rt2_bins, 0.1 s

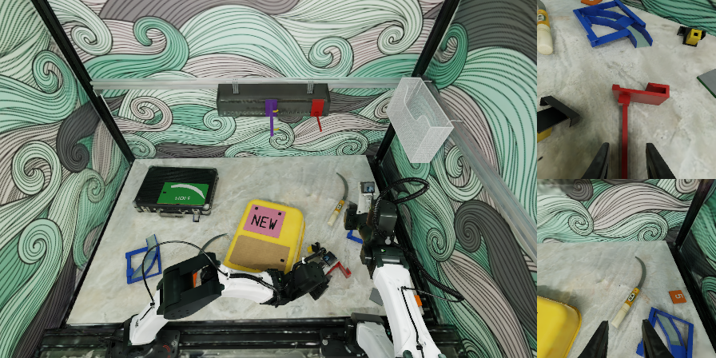R 337 -326 230, 91 0 -42, 0 -100 1, 27. L 190 -241 44, 45 -68 -58, -83 -56 2, 30. Camera -126 -55 908, 64 0 -77, -1 -100 0

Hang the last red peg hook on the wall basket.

0 128 128 128 128 128 128 176 128 128 128 128 128 128 173
